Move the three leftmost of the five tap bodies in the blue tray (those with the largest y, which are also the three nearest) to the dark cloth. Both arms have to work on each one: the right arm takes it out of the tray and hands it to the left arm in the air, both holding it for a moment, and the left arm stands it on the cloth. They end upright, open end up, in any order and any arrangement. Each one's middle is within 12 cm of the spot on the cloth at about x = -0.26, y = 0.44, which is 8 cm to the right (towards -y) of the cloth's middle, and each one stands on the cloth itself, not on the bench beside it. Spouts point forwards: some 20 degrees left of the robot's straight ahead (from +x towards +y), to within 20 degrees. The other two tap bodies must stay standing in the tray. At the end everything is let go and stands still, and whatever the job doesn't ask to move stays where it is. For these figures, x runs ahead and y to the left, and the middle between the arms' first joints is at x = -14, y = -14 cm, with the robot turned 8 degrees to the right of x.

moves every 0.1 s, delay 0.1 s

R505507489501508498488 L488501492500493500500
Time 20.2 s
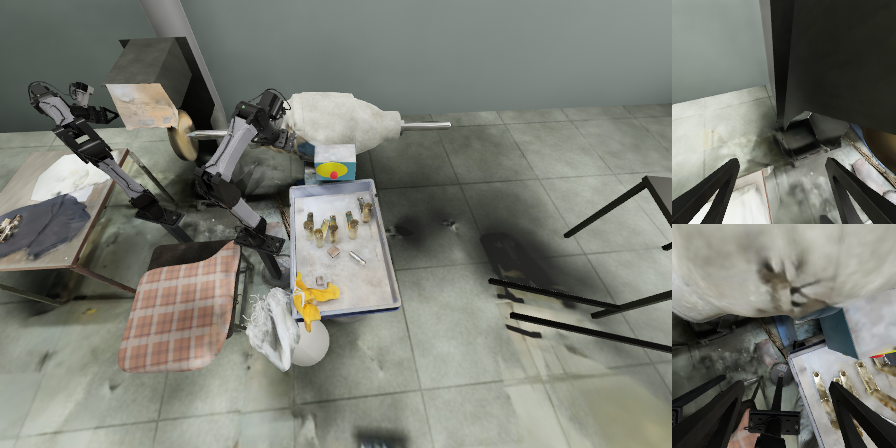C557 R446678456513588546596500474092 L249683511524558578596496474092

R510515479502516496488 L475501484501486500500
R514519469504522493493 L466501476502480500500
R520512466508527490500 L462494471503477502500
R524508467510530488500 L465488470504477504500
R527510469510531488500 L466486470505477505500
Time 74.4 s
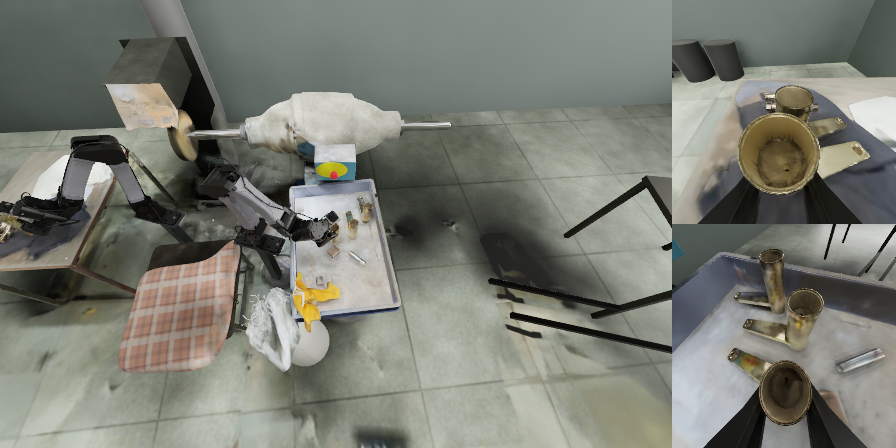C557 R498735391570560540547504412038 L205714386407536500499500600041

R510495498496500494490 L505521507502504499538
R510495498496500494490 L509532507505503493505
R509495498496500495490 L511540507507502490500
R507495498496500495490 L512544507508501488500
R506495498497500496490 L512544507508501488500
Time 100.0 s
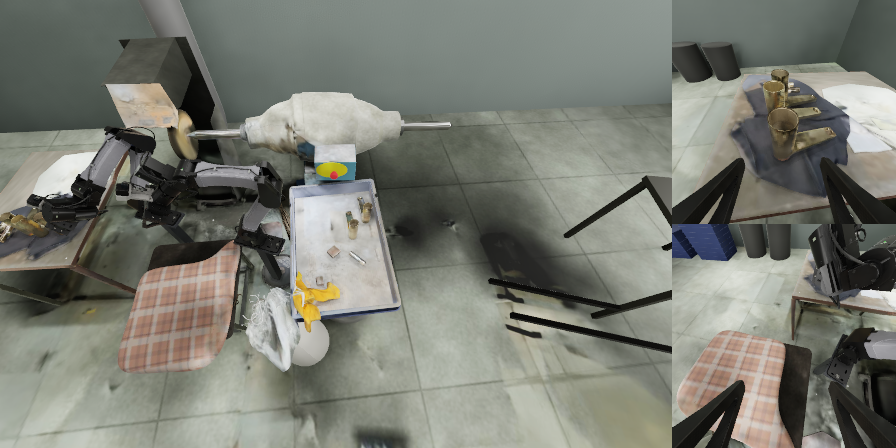C557 R338684376423559474469501595091 L236707389407535505504498600081

hold
hold
hold
hold
hold
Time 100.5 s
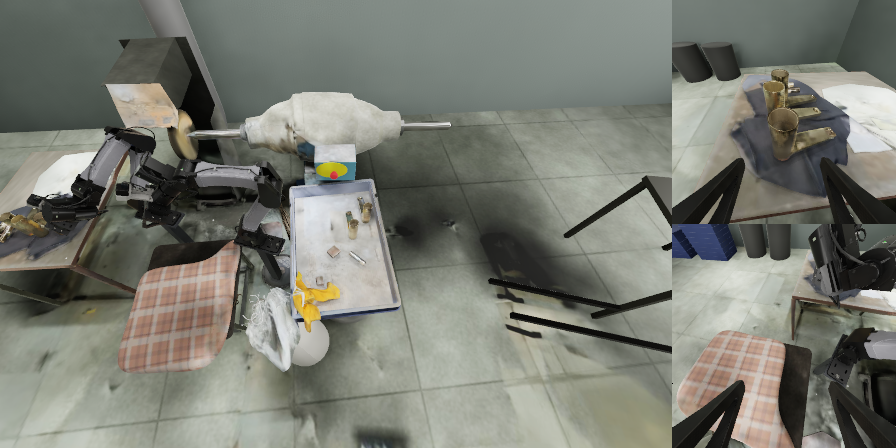C557 R338684376423559474469501595091 L236707389407535505504498600081

hold
hold
hold
hold
hold
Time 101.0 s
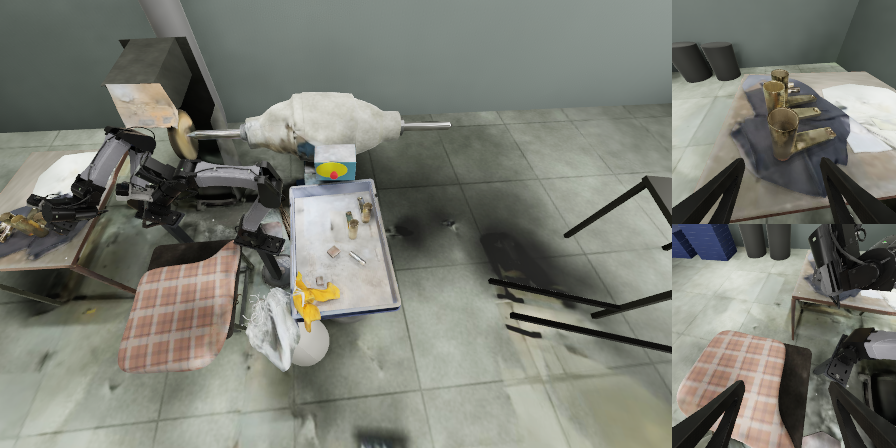C557 R338684376423559474469501595091 L236707389407535505504498600081

done
